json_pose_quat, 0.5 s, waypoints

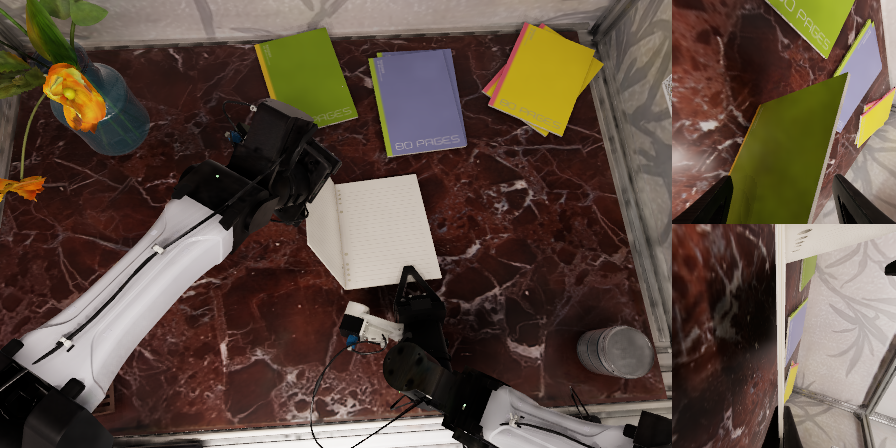R 262 -124 73, 94 3 -34, 34 9 94, 2. L 407 8 131, 39 -42 -82, 59 -57 57, 72. Camera 154 8 758, 27 -3 -96, -6 -100 2
{"right": {"position": [0.262, -0.124, 0.073], "rotation": [0.415, 0.545, 0.612, 0.395], "gripper": 0.002}, "left": {"position": [0.407, 0.008, 0.131], "rotation": [0.280, 0.881, 0.368, 0.105], "gripper": 0.072}}

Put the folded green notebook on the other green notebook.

{"right": {"position": [0.260, -0.128, 0.071], "rotation": [0.423, 0.543, 0.616, 0.384], "gripper": 0.000}, "left": {"position": [0.409, -0.002, 0.162], "rotation": [0.346, 0.878, 0.314, 0.103]}}
